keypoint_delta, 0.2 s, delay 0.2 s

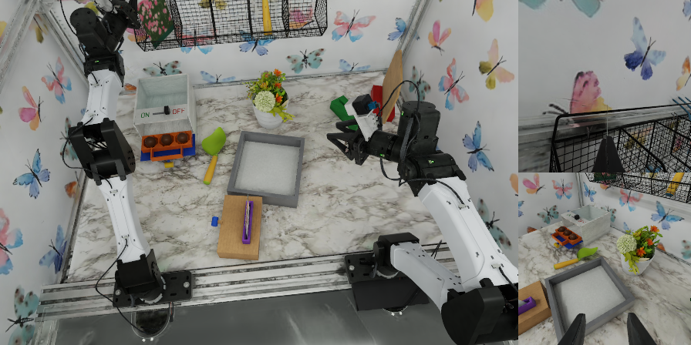R 170 582 452, -73 35 59, 63 1 77, 39. L -344 442 819, 38 -29 88, 89 -15 -44, 0. Camera 860, -2 86 51, 100 3 0

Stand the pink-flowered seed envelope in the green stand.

R500500500497500496503500503 L505458471499490495499489495
